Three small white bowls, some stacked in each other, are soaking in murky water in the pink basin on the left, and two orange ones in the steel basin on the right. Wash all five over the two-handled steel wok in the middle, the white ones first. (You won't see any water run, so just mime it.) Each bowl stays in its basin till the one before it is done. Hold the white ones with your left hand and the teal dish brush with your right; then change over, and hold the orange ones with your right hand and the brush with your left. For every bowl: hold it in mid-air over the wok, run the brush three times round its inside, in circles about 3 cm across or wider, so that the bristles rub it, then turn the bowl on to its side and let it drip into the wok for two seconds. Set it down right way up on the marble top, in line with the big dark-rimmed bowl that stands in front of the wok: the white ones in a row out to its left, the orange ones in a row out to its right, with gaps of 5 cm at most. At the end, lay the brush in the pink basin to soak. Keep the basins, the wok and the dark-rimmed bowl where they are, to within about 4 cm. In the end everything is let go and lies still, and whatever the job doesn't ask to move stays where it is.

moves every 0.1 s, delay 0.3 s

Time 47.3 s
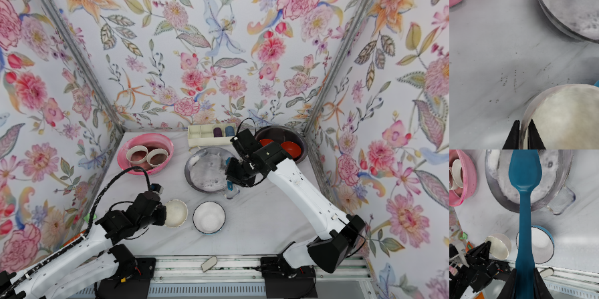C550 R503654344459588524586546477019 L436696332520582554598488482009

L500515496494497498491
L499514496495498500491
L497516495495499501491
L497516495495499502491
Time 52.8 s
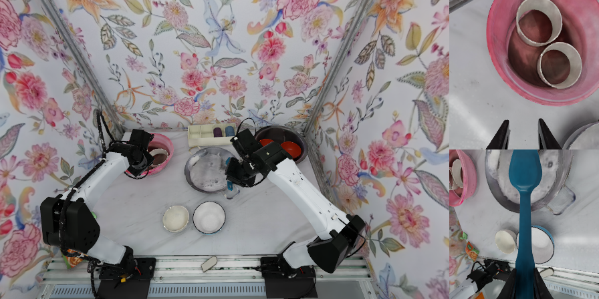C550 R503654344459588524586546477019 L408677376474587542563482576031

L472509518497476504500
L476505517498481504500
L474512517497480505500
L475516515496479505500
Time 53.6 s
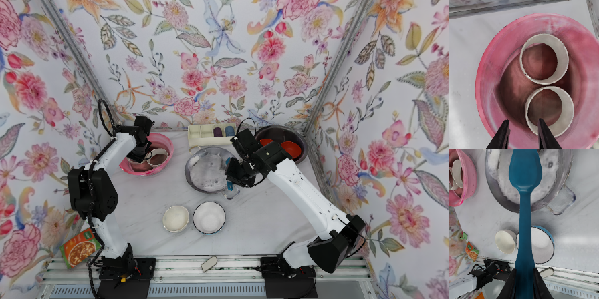C550 R503654344459588524586546477019 L397681394460587531531481593031

L482512505496487505500
L484514497495489505500
L485513493495490505500
L485513495496491505500
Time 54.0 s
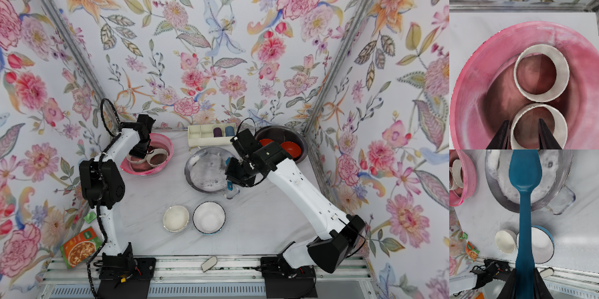C550 R503654344459588524586546477019 L394686400457586526517480597031

L485514495495492505500
L486513495495493505500
L487511496495493505500
L487510496496494505500
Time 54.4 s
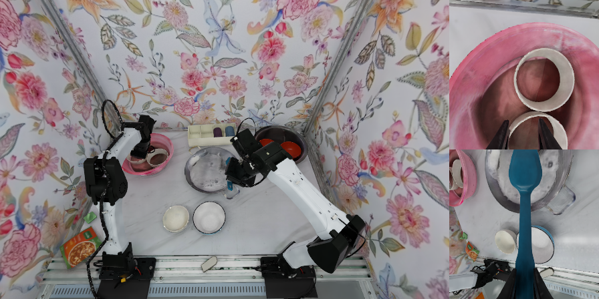C550 R503654344459588524586546477019 L392690401455587522509480598031

L487510495495494505500
L487509494495495505500
L488507494495496505500
L490505492495497505500
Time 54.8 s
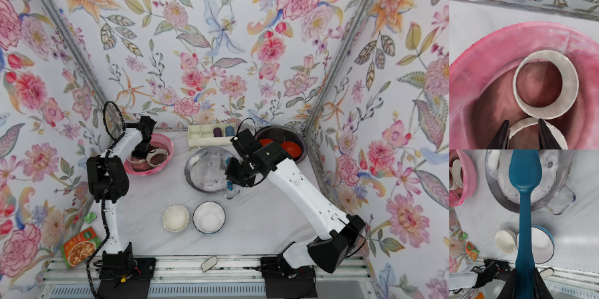C550 R503654344459588524586546477019 L391693402454587520504480598031

L490503492495498506500
L490503492495498506500
L491503492495498505500
L492504493495499504500
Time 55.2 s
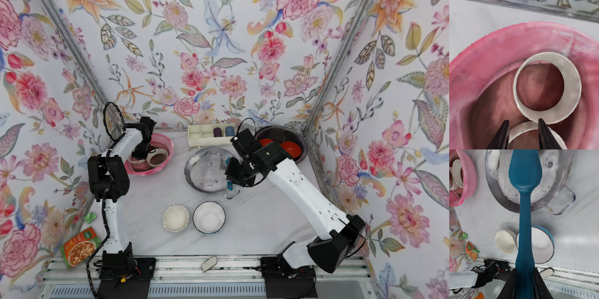C550 R503654344459588524586546477019 L390694403453587519501480598031

L494503494496499503500
L496501497497500502500
L499499499
hold
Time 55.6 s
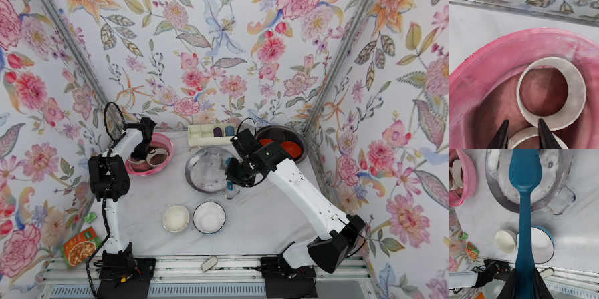C550 R503654344459588524586546477019 L388695401450585515501483598031

hold
hold
hold
hold
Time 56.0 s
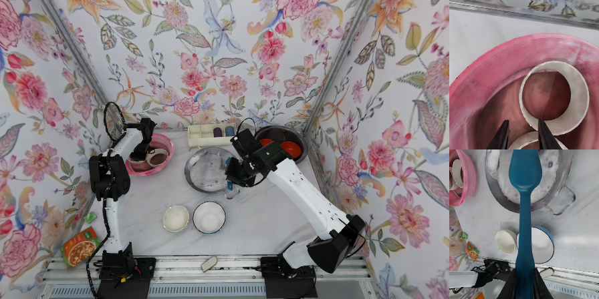C550 R503654344459588524586546477019 L387695401449585514501484599031

L495510504502501499500
L490519507
L489521507502501500500
L489521505
L492520504
L493519502
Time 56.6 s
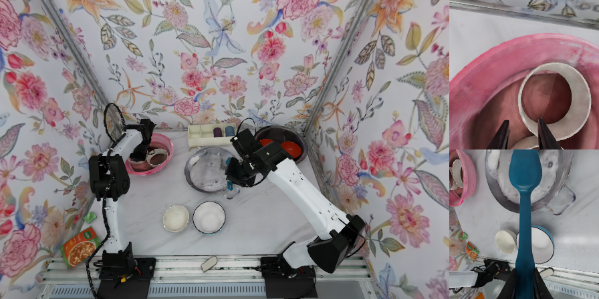C550 R503654344459588524586546477019 L386697401449585514500483599030

L493517502
L495513502
L497511502499501499500
L497511501
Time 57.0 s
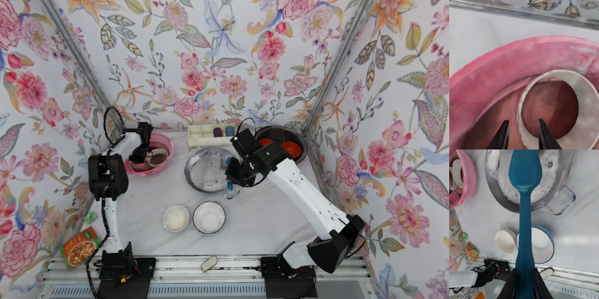C550 R503654344459588524586546477019 L383702402448584515500483598030

L497513500
L496512500
L496512499499501499500
L497511499
